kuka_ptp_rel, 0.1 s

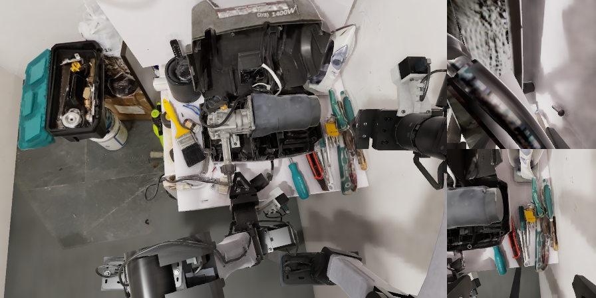R joints -14 77 100 -84 -7 -11, 280 -275 308, 48 1 -88, -1 -100 -2, 92. L joints -77 109 44 -10 -71 16, 227 -23 45, 94 12 -31, -31 -3 -95, 44. Camera 79 28 817, 30 -1 -96, -2 -100 1

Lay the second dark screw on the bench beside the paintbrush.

L: PTP_REL {A1 0.45, A2 0.42, A3 -0.01, A4 1.00, A5 0.01, A6 0.63}
